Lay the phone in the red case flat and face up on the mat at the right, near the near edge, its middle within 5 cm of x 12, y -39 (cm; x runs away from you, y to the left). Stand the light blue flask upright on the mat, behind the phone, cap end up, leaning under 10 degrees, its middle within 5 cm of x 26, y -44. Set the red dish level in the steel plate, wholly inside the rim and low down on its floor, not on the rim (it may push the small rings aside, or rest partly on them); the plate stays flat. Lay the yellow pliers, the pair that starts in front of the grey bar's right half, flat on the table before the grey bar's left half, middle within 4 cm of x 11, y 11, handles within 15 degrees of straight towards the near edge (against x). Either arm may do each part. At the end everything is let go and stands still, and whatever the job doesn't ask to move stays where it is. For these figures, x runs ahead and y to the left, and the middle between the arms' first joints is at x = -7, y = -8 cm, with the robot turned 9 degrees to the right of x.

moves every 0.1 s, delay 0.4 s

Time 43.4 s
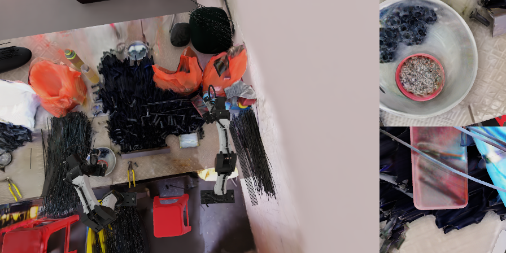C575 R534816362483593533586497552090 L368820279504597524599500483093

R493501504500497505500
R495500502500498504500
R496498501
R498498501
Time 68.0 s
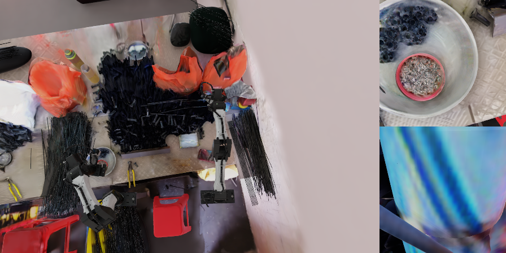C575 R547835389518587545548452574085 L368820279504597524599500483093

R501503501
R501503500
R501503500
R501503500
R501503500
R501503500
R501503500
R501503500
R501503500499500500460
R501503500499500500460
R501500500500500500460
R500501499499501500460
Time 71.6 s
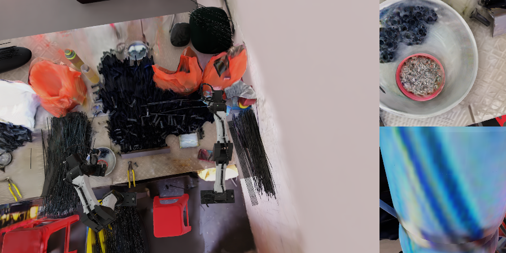C575 R546827381517590540548457576062 L368820279504597524599500483093

R502495507504500499490
R502496506503500499490
R502497505
R502498502
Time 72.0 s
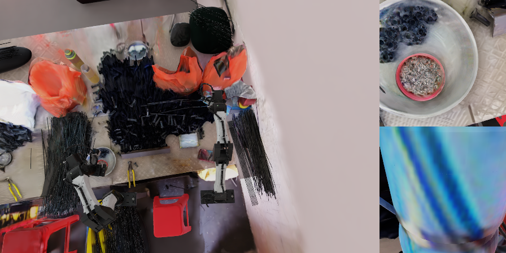C575 R546826381517589541548456576062 L368820279504597524599500483093

R502499501
hold
hold
hold
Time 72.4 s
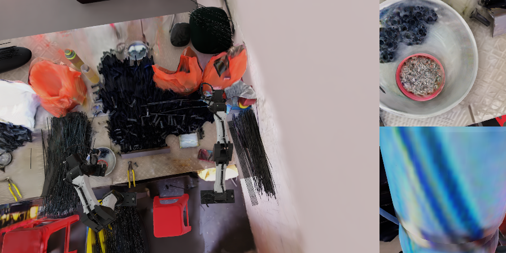C575 R546825382517588543548454575062 L368820279504597524599500483093

hold
hold
R499495491503500507490
R498490482506499514490
R495484473508498521490
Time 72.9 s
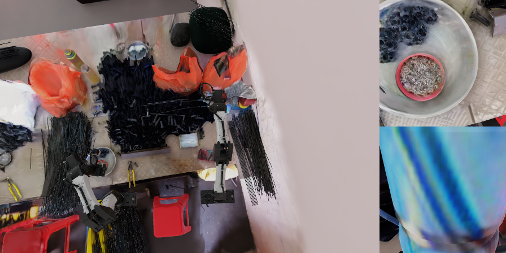C575 R546825382518588544547453575062 L368820279504597524599500483093

R494477475512498527490
R492476480514498530490
R487480481514497532490
R482487481513495533490
R480491480512494534490
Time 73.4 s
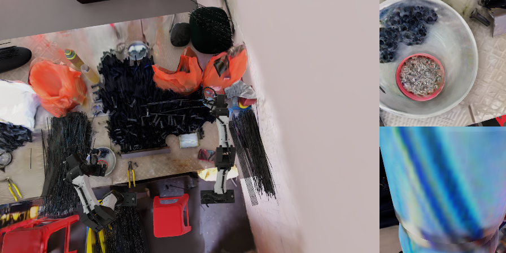C575 R548823374511589545551456574062 L368820279504597524599500483093

R479493480512493534490
R480492480513493534490
R480491481514493535490
R479491481515493535490
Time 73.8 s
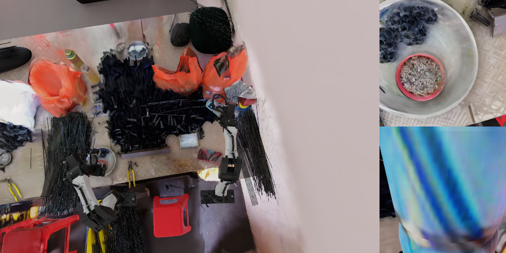C575 R549816364491582556562461568062 L368820279504597524599500483093

R479491481515492535490
R479492480515491535490
R480491480516490535490
R481489479517490535490
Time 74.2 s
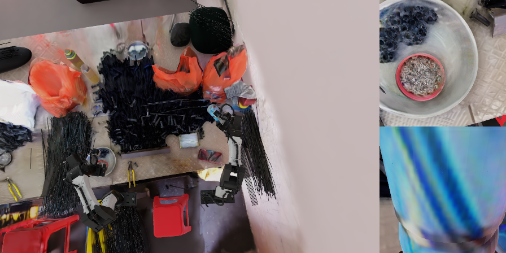C575 R549816355471572563571471565062 L368820279504597524599500483093

R481488477517489534490
R482485475517489534490
R483489474516488529490
R484496475514488524490
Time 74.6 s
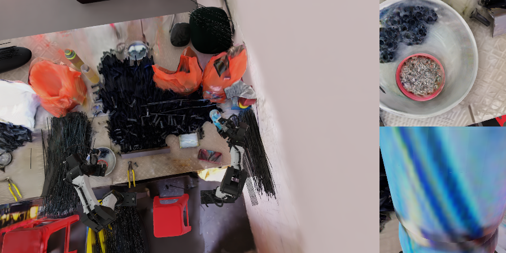C575 R548819347455554571577485561062 L368820279504597524599500483093

R484504476510488519490
R485511478506489516490
R487514480503490512490
R489514483502490508490
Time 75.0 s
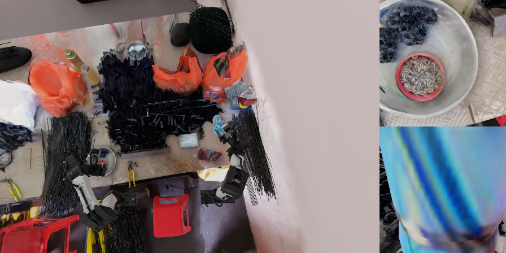C575 R547818341445533576580496560062 L368820279504597524599500483093

R490516485500491506490
R490520485498492506490
R490523485495492506490
R490525486494493506490
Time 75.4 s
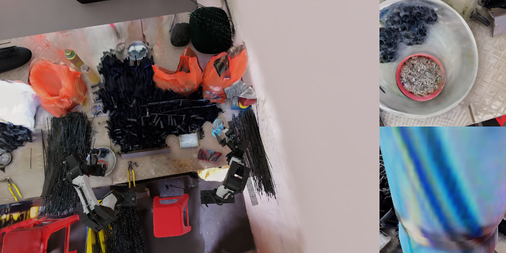C575 R546818337439518577579499562062 L368820279504597524599500483093

R491526487494493506490
R491527487494493506490
R491526487494493506490
R490522487494493506490
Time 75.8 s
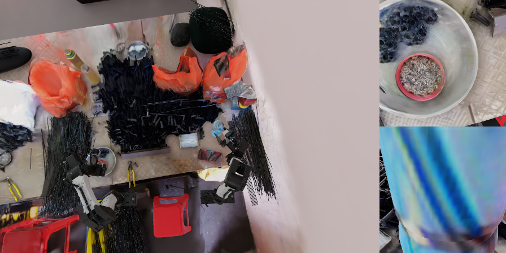C575 R545818336438514577577496563062 L368820279504597524599500483093

R490519487494493506490
R490519487494493506490
R490520487494493506490
R490520487494494506490
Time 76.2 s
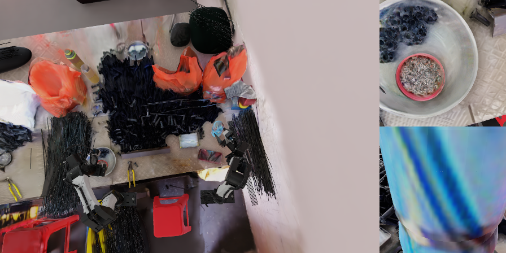C575 R546820336438514577577497563062 L368820279504597524599500483093

R491518488494494506490
R494511491496496504490
R497503496498497502490
R498500498
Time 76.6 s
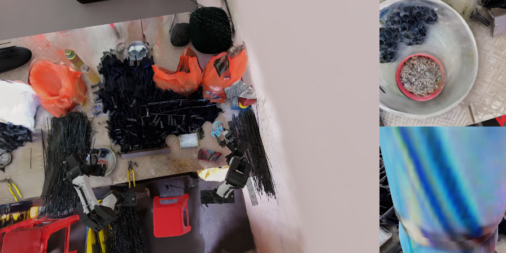C575 R545822335436514576576497564062 L368820279504597524599500483093

hold
hold
hold
hold
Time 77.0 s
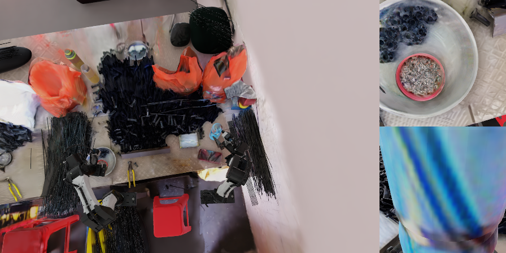C575 R543825333433514573574503567062 L368820279504597524599500483093

R500500500500500500533
R500500500500500500533
R500501500499500500528
R501503501
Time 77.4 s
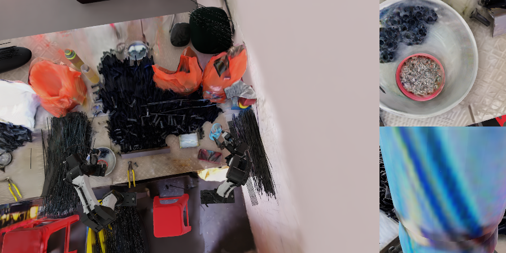C575 R543825333432514572573503568062 L368820279504597524599500483093

R501503501
R501503501
R501503501
R507495495
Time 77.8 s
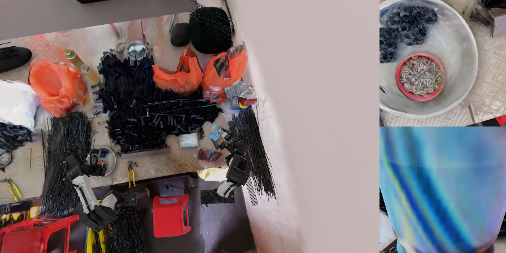C575 R543824333432513572573502569093 L368820279504597524599500483093

R512487489
R518471482497501497500
R518463477494499494500
R514466476490498493500
R510475477487497495500
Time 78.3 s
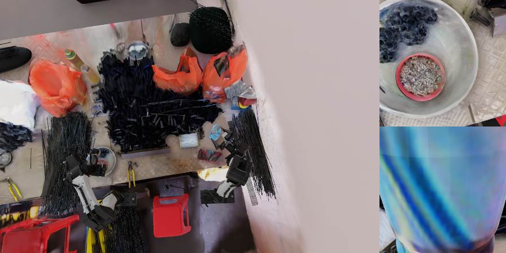C575 R544824332432514572573504568093 L368820279504597524599500483093

R501498479484497500500
R495511481485497504500
R491515485489497504500
R494509491494498503500
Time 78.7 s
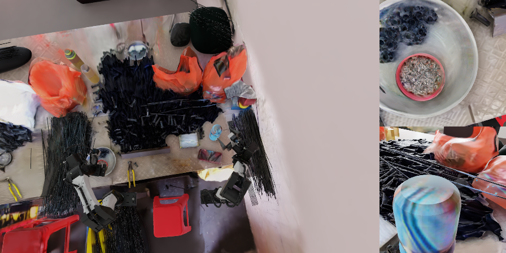C575 R551810329437518575576495565093 L368820279504597524599500483093

R497503495497498502500
R498501497
hold
hold
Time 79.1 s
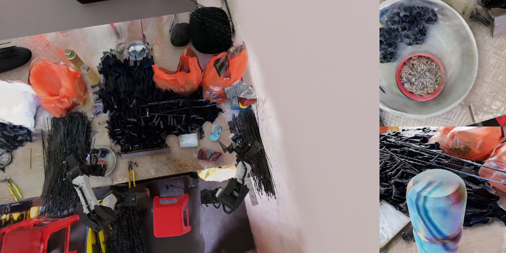C575 R552809325436527571575502567093 L368820279504597524599500483093

R500498501
R500498501
hold
hold
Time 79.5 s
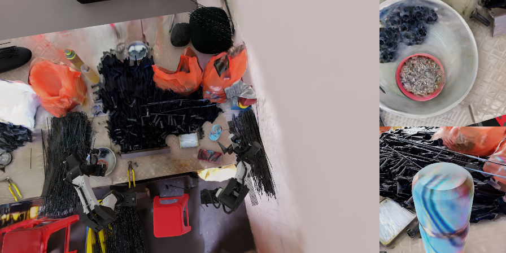C575 R551810324435529570574504567093 L368820279504597524599500483093

hold
hold
hold
hold
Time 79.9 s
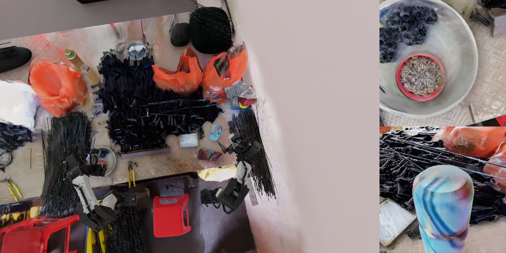C575 R551809324434528570574504568093 L368820279504597524599500483093

hold
hold
hold
hold
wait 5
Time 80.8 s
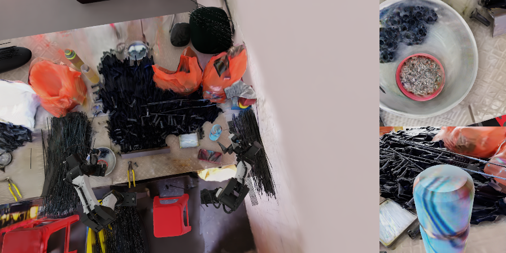C575 R551810324434528570573505568093 L368820279504597524599500483093

done
